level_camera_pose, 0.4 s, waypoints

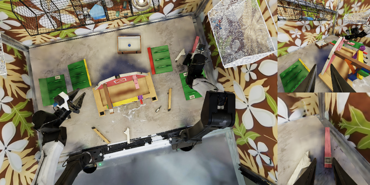R 336 830 309, 22 56 80, 96 1 -27, 38. L -282 659 54, 58 17 80, 81 -7 -58, 34. Camera 867, 0 100 8, 100 0 0
R584708327522556580596501473038 L430665263558517580581493442034

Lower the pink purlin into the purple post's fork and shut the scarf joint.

R586705330526550583595500470038 L430665264558517580581494442034
